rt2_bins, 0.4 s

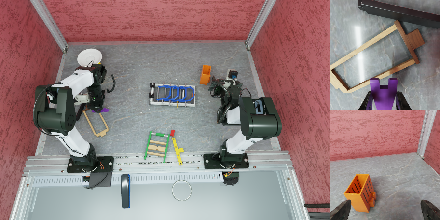R 377 -326 125, 98 -8 -17, -9 -99 -7, 99. L 262 295 57, -10 17 -98, 99 1 -10, 31. Camera -195 -17 917, 46 -2 -89, -3 -100 0

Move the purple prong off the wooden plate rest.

0 128 128 128 128 128 128 1 128 128 128 128 128 128 255
